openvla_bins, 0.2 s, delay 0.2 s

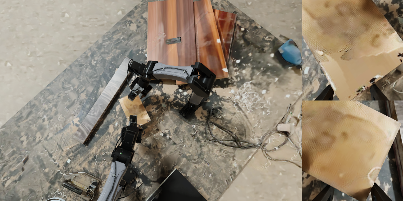R -78 -36 991, -36 56 74, -80 -59 6, 55. L -92 152 946, 9 -36 93, 99 11 -5, 55. Camera 1062, 0 -20 -98

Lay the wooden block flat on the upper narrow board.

102 119 127 128 129 143 150 91 117 136 123 125 147 150
